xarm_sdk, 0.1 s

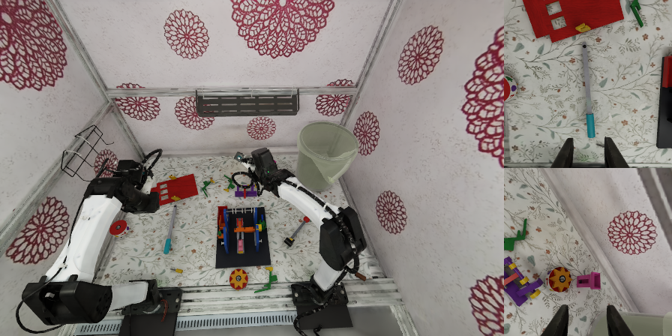R 455 -93 251, 83 16 -53, 53 -52 67, 35. L 268 301 234, 31 -1 -95, 0 -100 1, 25. Camera -116 -46 884, 65 -3 -76, -4 -100 0
right.set_servo_cartesian([455.0, -93.3, 251.3, 128.5, -31.4, 78.4])
right.set_gripper_position(313)
left.set_servo_cartesian([268.2, 301.2, 233.7, 179.2, -18.3, 0.0])
left.set_gripper_position(228)

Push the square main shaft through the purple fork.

right.set_servo_cartesian([453.0, -95.0, 226.4, 143.0, -32.6, 59.0])
right.set_gripper_position(319)
left.set_servo_cartesian([268.3, 301.1, 233.5, 179.2, -18.3, 0.0])
left.set_gripper_position(227)
